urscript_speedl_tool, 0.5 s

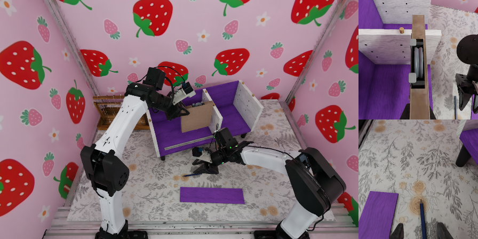R 48 750 357, -80 60 -7, -6 3 100, 35. L 10 553 505, 73 65 21, 28 -1 -96, 15. Camera 836, -2 77 64, 100 3 0

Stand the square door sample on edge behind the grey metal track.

speedl(in_tool([-0.003, 0.002, 0.012, -0.02, -0.03, -0.09]), a=5) # right
rq_move(163) # right
speedl(in_tool([-0.001, 0.000, 0.000, 0.00, 0.00, 0.00]), a=5) # left
rq_move(255) # left
